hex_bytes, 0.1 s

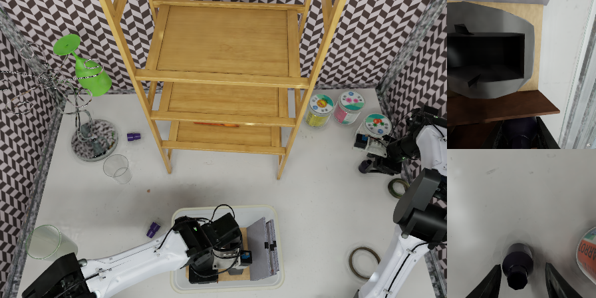R 440 900 425, -31 94 12, 30 -3 95, 50. L -46 885 118, 10 99 -12, 4 -12 -99, 34. Camera 941, -1 88 47, 100 1 0

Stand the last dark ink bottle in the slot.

8017F480680E7FB8058A48048067FF800800800AF9
